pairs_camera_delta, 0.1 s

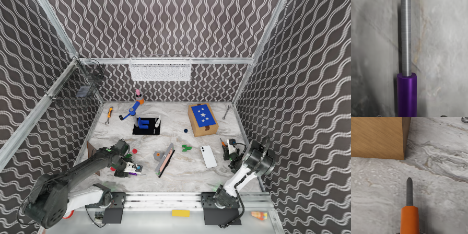R 334 200 944, -25 -45 86, 96 -20 17, 14. L -267 326 816, 24 64 73, -15 77 -62, 44. Camera 883, 1 -62 -79

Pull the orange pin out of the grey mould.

R: position x=-4 y=+1 z=-1 rotation rx=+0.5 ry=-0.1 rz=-0.4 grip=+32 | L: position x=+3 y=+6 z=+17 rotation rx=+1.5 ry=+0.5 rz=-0.3 grip=+1
